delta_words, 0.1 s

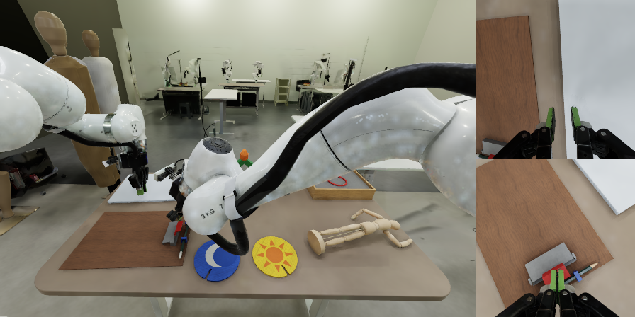R -193 473 477, -44 87 23, 45 -1 89, 0. L -394 497 646, 2 98 -21, -8 21 97, 22. Camera 555, 1 46 89, 100 -1 0

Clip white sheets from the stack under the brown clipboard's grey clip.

R up 1 near 1 tipaway 0 L down 2 tipaway 0 close 1
